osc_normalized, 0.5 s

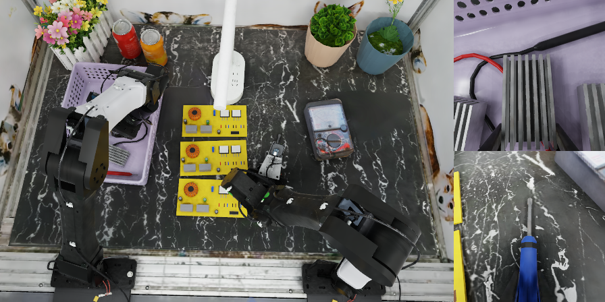R 283 -128 13, 74 -21 -64, -28 -96 -1, 17. L 385 294 27, 1 59 -81, 98 -18 -12, 45. Camera -2 -3 895, 35 -1 -94, 2 -100 2

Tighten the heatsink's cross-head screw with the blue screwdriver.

[0.008, 0.005, 0.021, 0.010, -0.020, 0.001, 1.00, 0.006, -0.003, 0.032, -0.006, -0.013, 0.000, 1.00]
